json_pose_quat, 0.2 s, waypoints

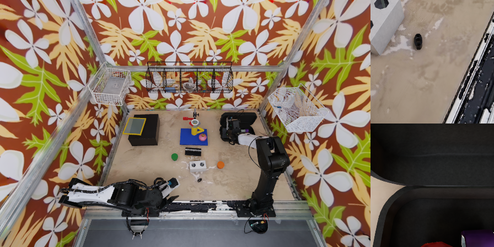R 490 -232 44, 70 0 -71, -1 -100 -1, 38. L 53 121 155, 34 -69 -65, -89 -45 1, 52. Camera -125 60 896, 63 1 -78, 0 -100 -1
{"right": {"position": [0.490, -0.232, 0.044], "rotation": [0.003, -0.925, 0.004, -0.381], "gripper": 0.038}, "left": {"position": [0.053, 0.121, 0.155], "rotation": [0.224, 0.773, -0.475, 0.356], "gripper": 0.052}}

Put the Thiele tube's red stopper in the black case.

{"right": {"rotation": [0.001, -0.924, 0.004, -0.382], "gripper": 0.028}, "left": {"position": [0.063, 0.130, 0.157], "rotation": [0.212, 0.787, -0.448, 0.368]}}
